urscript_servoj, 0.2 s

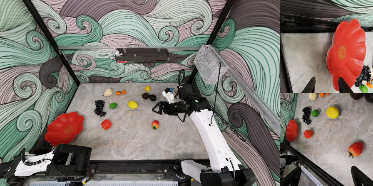R joints 6 74 78 -67 -36 7, 269 -176 260, 31 62 -72, 25 -79 -57, 88. L joints 94 52 29 -51 39 -2, 96 472 90, 62 25 -75, 78 -9 62, 40. Camera -57 -62 799, 65 0 -76, 0 -100 0
servoj([0.1098, 1.2930, 1.3529, -1.1685, -0.6239, 0.1138]) # right
rq_move(15) # right
servoj([1.6389, 0.9006, 0.5118, -0.8982, 0.6844, -0.0401]) # left
rq_move(146) # left

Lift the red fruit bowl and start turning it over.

servoj([1.5476, 0.9875, 0.5054, -0.7488, 0.6457, -0.1257]) # left
rq_move(147) # left
